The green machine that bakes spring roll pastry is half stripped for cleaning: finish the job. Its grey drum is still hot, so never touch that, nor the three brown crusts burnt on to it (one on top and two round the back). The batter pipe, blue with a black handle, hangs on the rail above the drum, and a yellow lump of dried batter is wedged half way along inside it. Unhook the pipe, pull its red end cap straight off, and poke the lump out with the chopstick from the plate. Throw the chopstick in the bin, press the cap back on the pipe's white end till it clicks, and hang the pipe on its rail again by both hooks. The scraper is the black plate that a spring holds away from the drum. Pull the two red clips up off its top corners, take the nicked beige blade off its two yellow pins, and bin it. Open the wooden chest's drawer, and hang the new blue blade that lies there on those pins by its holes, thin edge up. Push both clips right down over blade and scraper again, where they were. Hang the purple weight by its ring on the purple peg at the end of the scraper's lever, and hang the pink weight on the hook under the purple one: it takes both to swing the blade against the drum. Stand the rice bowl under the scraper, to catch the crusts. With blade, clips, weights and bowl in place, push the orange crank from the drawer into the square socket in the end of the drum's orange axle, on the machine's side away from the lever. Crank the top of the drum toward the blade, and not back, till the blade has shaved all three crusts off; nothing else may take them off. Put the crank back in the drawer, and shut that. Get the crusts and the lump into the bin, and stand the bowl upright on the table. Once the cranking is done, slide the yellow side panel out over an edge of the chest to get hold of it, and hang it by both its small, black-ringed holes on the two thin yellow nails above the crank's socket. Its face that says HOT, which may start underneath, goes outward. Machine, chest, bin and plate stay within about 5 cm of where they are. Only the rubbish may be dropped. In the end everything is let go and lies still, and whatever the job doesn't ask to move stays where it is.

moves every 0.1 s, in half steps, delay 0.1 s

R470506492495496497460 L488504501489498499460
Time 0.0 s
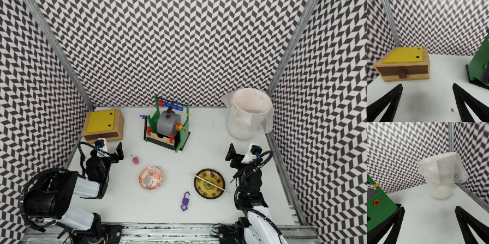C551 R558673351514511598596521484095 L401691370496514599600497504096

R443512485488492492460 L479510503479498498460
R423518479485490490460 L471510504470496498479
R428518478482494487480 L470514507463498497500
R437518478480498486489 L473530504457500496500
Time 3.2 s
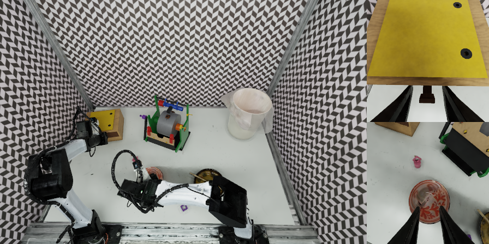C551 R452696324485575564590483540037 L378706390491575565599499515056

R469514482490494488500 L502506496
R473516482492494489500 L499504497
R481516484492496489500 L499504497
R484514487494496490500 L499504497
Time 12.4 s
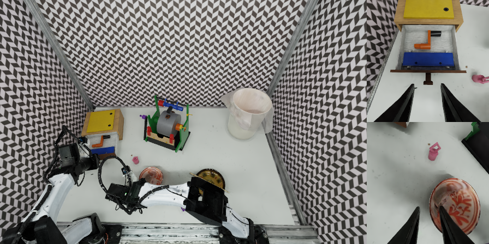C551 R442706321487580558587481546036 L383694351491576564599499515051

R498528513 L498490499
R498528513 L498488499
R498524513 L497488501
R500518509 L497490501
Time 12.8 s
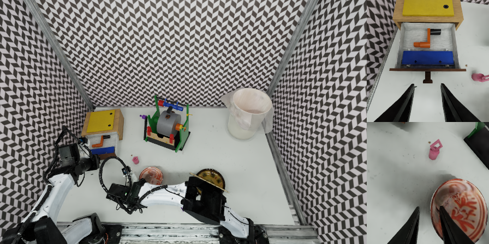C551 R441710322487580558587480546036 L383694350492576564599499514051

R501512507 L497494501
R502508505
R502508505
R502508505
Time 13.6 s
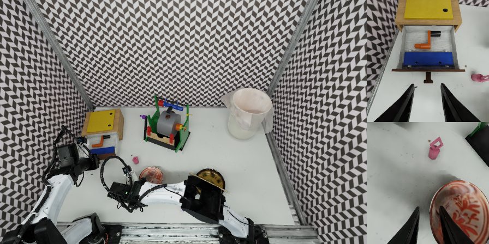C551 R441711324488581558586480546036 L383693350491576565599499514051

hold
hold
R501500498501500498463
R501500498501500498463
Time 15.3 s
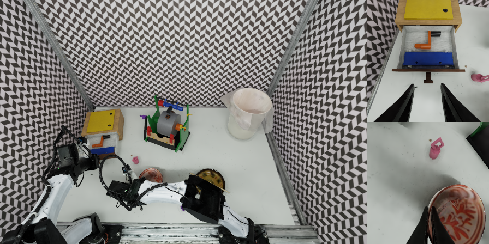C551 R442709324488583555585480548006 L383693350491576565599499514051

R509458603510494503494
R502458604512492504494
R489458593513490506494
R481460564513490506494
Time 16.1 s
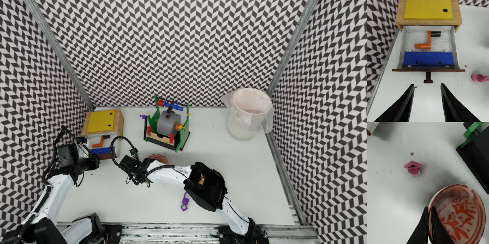C551 R446709343488584553585481550006 L383693350491576565599499514051

R511498564513498502494
R520498571511500501494
R522498567511498501494
R516498548510498498494
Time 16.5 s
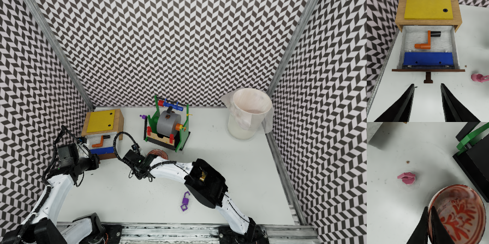C551 R447709351486583554585482550006 L383693350491576565599499514051

R513498540508496497494
R512500535506496496494
R512500535505498498494
R512498538505500498494
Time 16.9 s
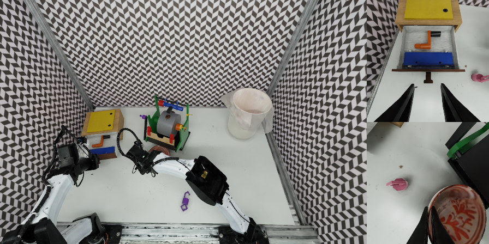C551 R449709356485582555584482551006 L383693350491576565599499514051

R512500530505500498494
R509502527505500498494
R507506526505500498494
R508508529505500498494
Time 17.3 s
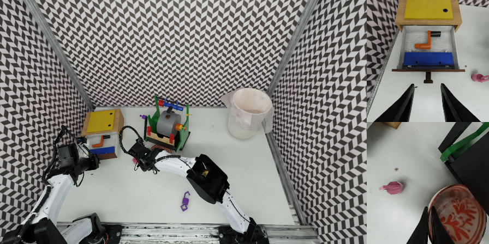C551 R450709359485582555584482551006 L383693350491576565599499514051

R508512529505500498494
R508510524
R508512520
R506512514
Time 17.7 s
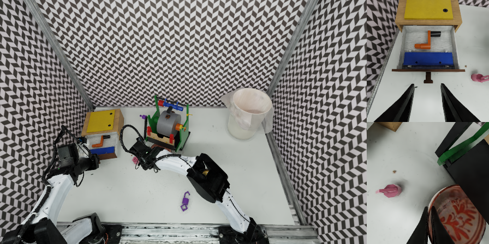C551 R450709361484581556584482551006 L383693350491576565599499514051

R507512513
R507512513
R507512513
R507512513
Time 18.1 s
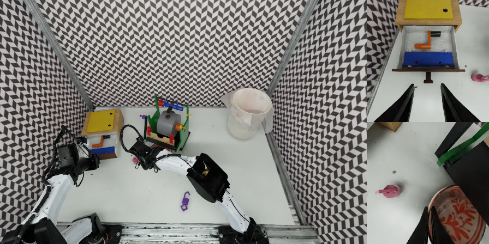C551 R450709361484581556584481551006 L383693350491576565599499514051

R507512508
R507512504
R508512502
R506512501
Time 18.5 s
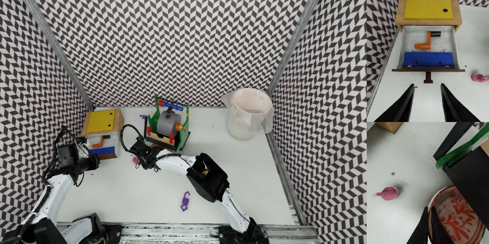C551 R450709362484580557584481551006 L383693350491576565599499514051

R506510501
R507510499497502496530
R507512499497500496530
R505506498499500497522
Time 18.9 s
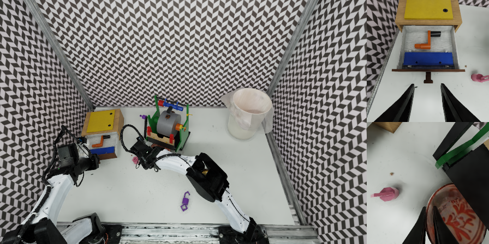C551 R451712363485581557584480551023 L383693350491576565599499514051

R497484496
R490468497504498504500
R491468500504500504500
R493470501504500504500
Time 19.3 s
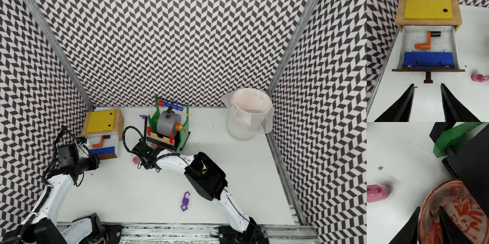C551 R453715363488582555584479550034 L383693350491576565599499514051

R493470501504500504500
R493470501504500504500
R493472501504500504500
R493476501
R493484501
R495492502
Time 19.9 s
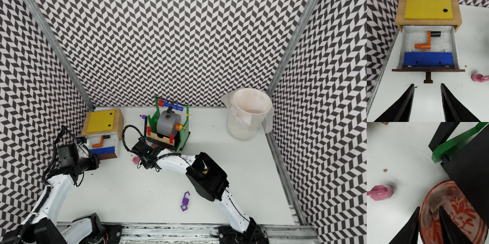C551 R452712363486582556584480550034 L383693350491576565599499514051

R498498504
R500498504
R500500504
hold
hold
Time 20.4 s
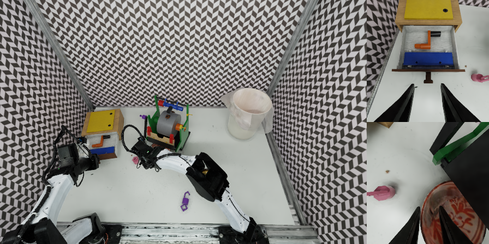C551 R452711363486581557584480550034 L383693350491576565599499514051

hold
hold
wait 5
R504486488 L529494505502504501490
R507472477 L558486509503510499490
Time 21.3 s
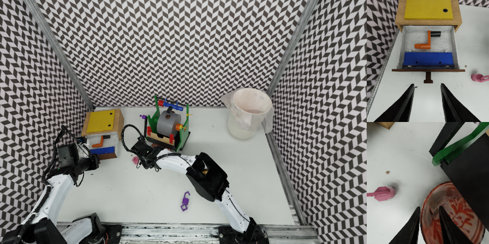C551 R452711363486581557584480550034 L383693350491576565599499514049

R510458467 L579480513504512500494
R523444458 L582478510504510500500
R537442449500500500500 L576478509504506500500
R548452448 L570480508504504500500
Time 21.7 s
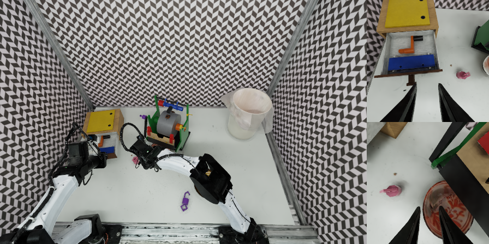C551 R452703360484580558585481549034 L397690352499574568600498503041

R564460454499504497500 L567480509504504500500
R572466458501506498500 L567480509504502500500
R581470458501506498500 L571480511504504500500
R562480471 L545490509
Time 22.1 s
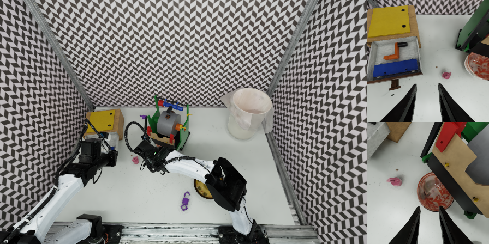C551 R461695354483578560586482548034 L410686354505571570600498495041

R561478477503506499500 L542494510500498500500
R568480480504506500500 L551494510501500503500
R586480476504508500500 L568488512502504501500
R564480483504506502500 L551492510
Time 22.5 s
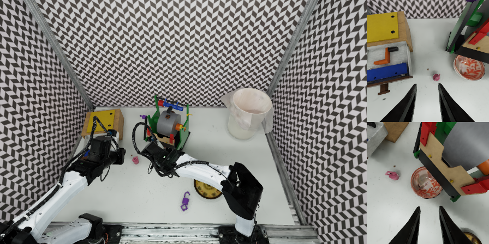C551 R470689349484577562587482546034 L420683355509570571599497490041

R565474495506508505500 L546490512504500502500
R571482497508510506500 L552490513504502502500
R589488493507510504500 L571484515505506503500
R567490496507508504500 L551488514
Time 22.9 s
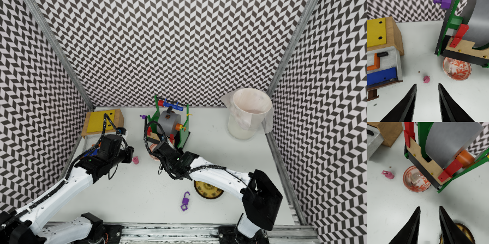C551 R480684348483574565590484541034 L430681356513569571599497484041

R564486503510508507500 L550488516506502501500
R568490507510508507500 L555488516506502501500
R586494507511510505500 L572482518506506501500
R563494507509506504500 L557486515507504499500
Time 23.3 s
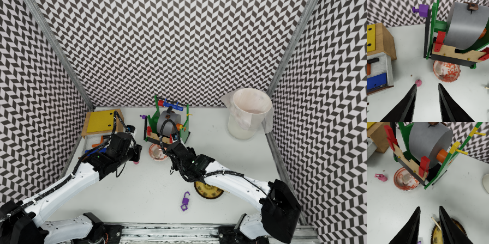C551 R492680348484569570593487534034 L440678358517568571598498479041

R557490506511502505500 L554484518507502499500
R559494507510502507500 L556486517507502499500
R576496505510504507500 L576482518508506502500
R556496504506502505500 L557488515506504501500
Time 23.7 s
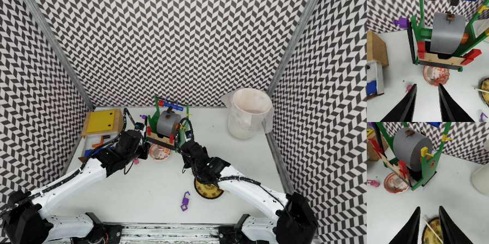C551 R504676350486564576596490526034 L451675359522566572596497473041

R550492503508500506500 L557488515506504501500
R554496505508500506500 L559488516506504501500
R565502504508500506500 L572486518508506502500
R552500504508500506500 L559492512506506501500
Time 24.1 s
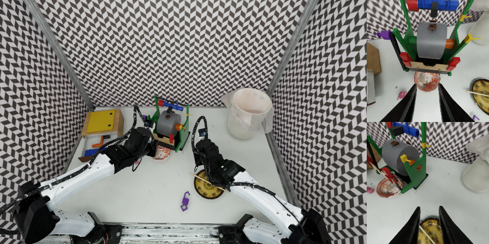C551 R515673351488559580598493519034 L461672361526564572595498468041

R537498503506496505500 L547494513506504501500
R528504503505494503500 L538496513506502501500
R526508502504494502500 L543494513506502501500
R524508501504494502500 L539498511505502503500
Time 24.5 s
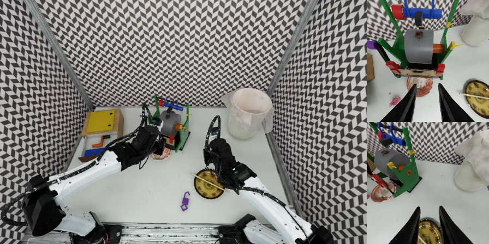C551 R524670352490554583599497514034 L468670362529562572593498464041

R515508501504494502500 L533500510504502502500
R511510501502492501500 L525502508
R509512500502492501500 L523504507503500504500
R507512499500494500500 L523504507503502504500
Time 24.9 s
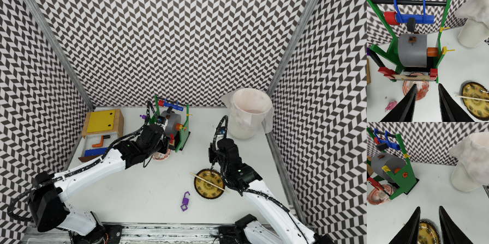C551 R528669353490552585599498513034 L473668363531561573593497462041

R507512499500494500500 L523506507
R506512501500494500500 L520508505
R504514500500494500500 L516510504
R498516499500492500500 L513514502
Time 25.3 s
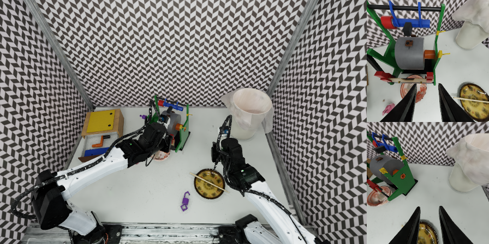C551 R531668353490551586599500511034 L476667364533560573592497461041

R492518498499492497500 L506516501
R492518498499492497500 L505516503
R492516498499492497500 L505514503
R494516499499492497500 L505514503
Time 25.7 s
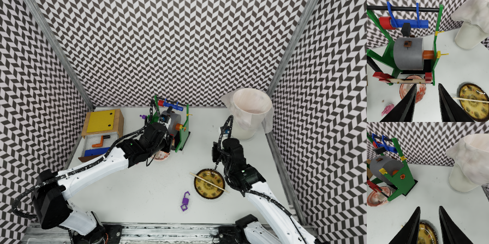C551 R531668353490550586599500512034 L476667364533560573592497461041

R494514499499494497500 L504512502
R496506500 L502508501
hold
hold
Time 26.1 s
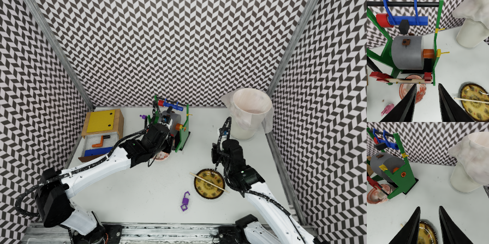C551 R531670353488551585599499514034 L477669364531561573592499462041

hold
hold
hold
L506510510503502499500
L511520519
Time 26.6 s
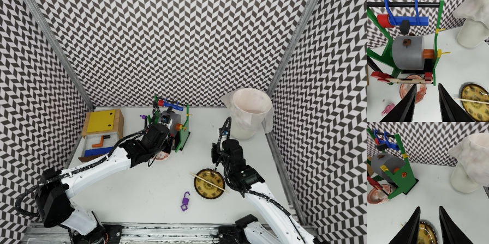C551 R530669353488550586599499515034 L477669364531561573592499462041

L512528524
L510532525499504502500
L508528520
L502518514
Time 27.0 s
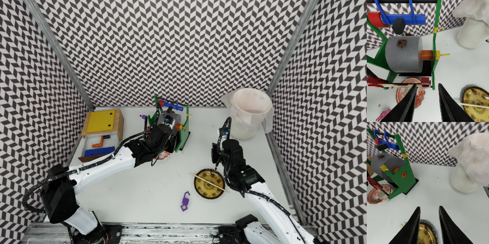C551 R530669353488550586599499515034 L479672367531561573592500461041

L503512513
L505512512
L504518513
L506520514
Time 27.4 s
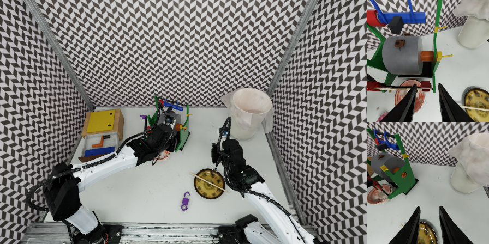C551 R530669353488550586599499515034 L480674368531560573592500461041

L504518513
L504512511
L501506507
L499502506
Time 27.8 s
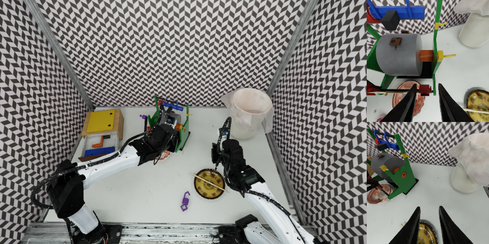C551 R530669353488550586599499515034 L481677370531561573592501461041

L500502504
L498504504
L498504504
L499504502
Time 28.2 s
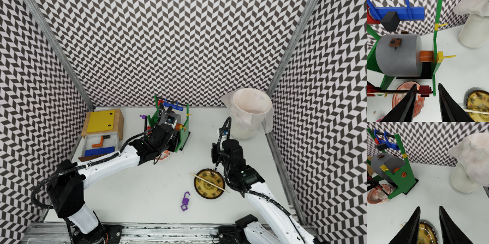C551 R530669353488550586599499515034 L481676370531560573592500460041

hold
L501504498
L499504497
L498504499
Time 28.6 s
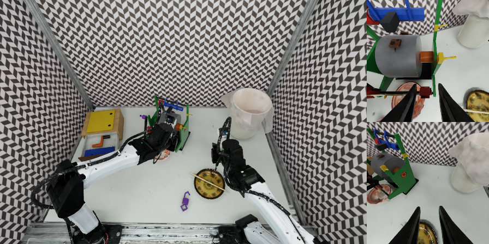C551 R530670353488550585599499515034 L481676371533560573591499460041

L498504499
L498504499
L498504499
L498504499
L498504499
L498504499
L498504499
L498504499
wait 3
L495502502
L491502504501498503500
L491500504
L494498504
L496496503
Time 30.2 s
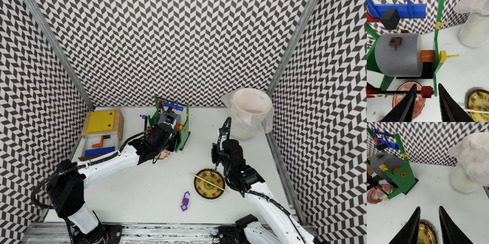C551 R531670353488551585599499515034 L480677371532561572592500460041

L496496503
L496496503
L497496501
L497496501
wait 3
L500496500501500498460
L500496500501500498460
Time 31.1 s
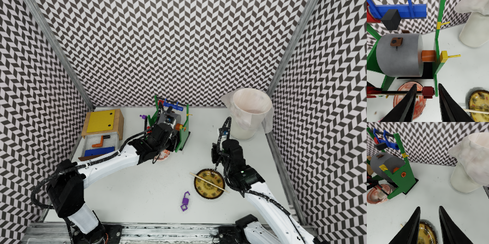C551 R531670353488551585599499515034 L480677371531561573592501460030

L500498500501500498482
L500498500500500500486
L500498500500500500486
L500498500501500498486
L499486502
L501476503
L502462505
L502448505
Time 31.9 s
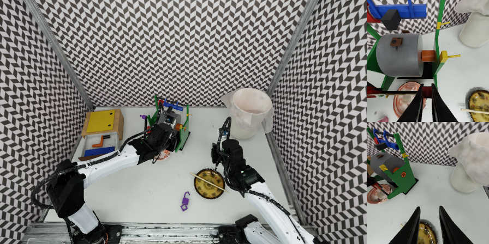C551 R531670353488551585599499515034 L480677371531561573592501460016

L510428498502502496490
L518416487504506497490
L535432462507514495490
L547452438510520494490
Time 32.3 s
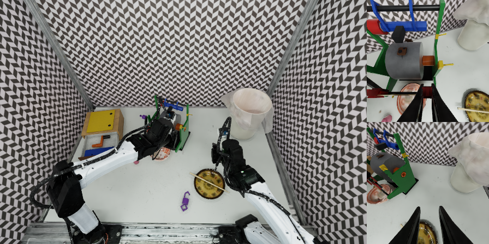C551 R531670353488551585599499515034 L481669372532560573592500460016

L556472420511526492490
L557504444511522492490
L558526478509516491490
L563540500510512489490
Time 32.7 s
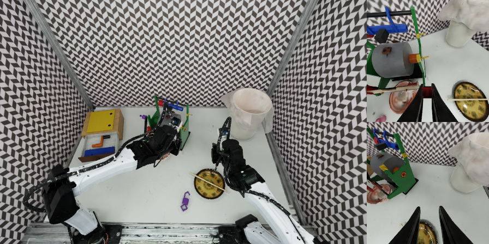C551 R531670353488551585599499515034 L488669362541558571587501450016

L569554510509512491490
L573568510506512492490
L573568510506512492490
L573562510507512490490
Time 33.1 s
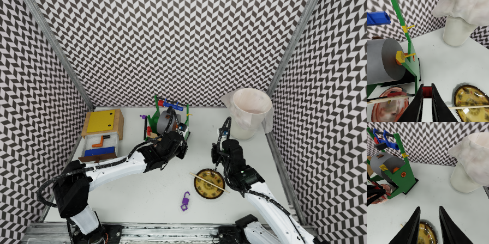C551 R531670353488551585599499515034 L496681364544555571585501447016

L574560508507514490490
L577560507507514490490
L577564507507514490490
L577562507505514489490
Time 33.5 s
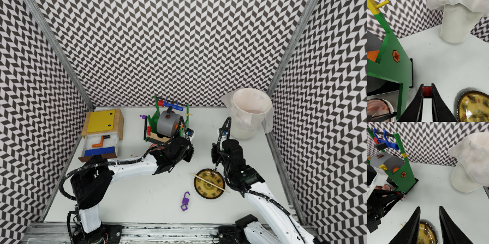C551 R531670353488551585599499515034 L503691366546554571583502444016

L577552507506514487490
L566522506506512487490
L563508507509512487490
L560500505509512487490
